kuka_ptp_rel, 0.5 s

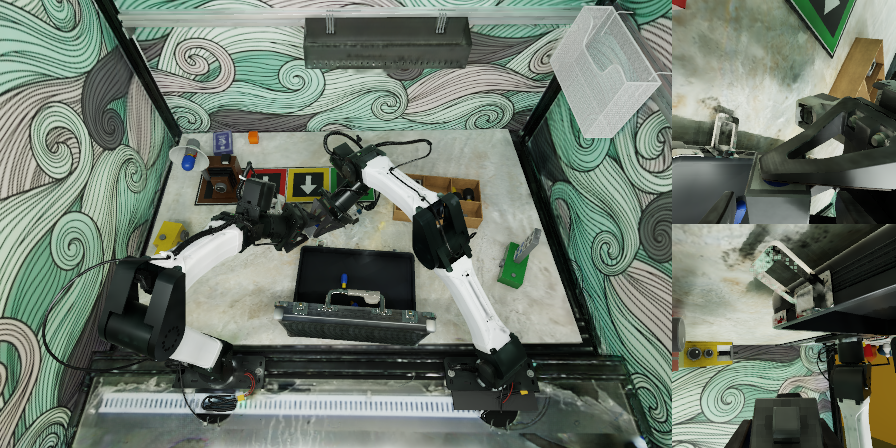R joints 35 148 135 -75 -58 96, 330 100 98, -46 70 -54, -85 -52 5, 32. L joints -17 85 49 -16 30 -60, 322 110 111, 34 -65 -68, 37 -57 73, 56. Camera -136 26 888, 52 2 -85, 1 -100 -2

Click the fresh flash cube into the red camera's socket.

R: GRIP(15.6)
L: PTP_REL {A1 0.08, A2 -0.12, A3 -0.01, A4 -0.12, A5 0.05, A6 0.06}
L: GRIP(56.0)
